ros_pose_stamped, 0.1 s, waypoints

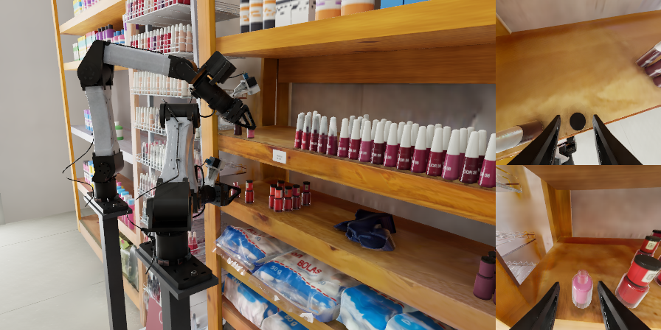R 361 83 30, 99 9 -6, 9 -100 1, 55. L 366 -1 250, 74 -20 -64, -26 -97 0, 47. Camera -273 -844 379, 59 78 -23, 80 -60 0
right_pose: {position: {x: 0.3608, y: 0.0827, z: 0.0296}, orientation: {x: -0.727, y: -0.038, z: -0.685, w: 0.028}}
right_gripper: {position: 0.0553}
left_pose: {position: {x: 0.3659, y: -0.0009, z: 0.2500}, orientation: {x: 0.899, y: -0.119, z: 0.419, w: 0.054}}
left_gripper: {position: 0.0468}

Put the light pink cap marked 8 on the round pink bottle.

right_pose: {position: {x: 0.3630, y: 0.0817, z: 0.0263}, orientation: {x: -0.730, y: -0.042, z: -0.682, w: 0.024}}
right_gripper: {position: 0.0564}
left_pose: {position: {x: 0.3681, y: -0.0022, z: 0.2389}, orientation: {x: 0.901, y: -0.125, z: 0.411, w: 0.054}}
left_gripper: {position: 0.0474}
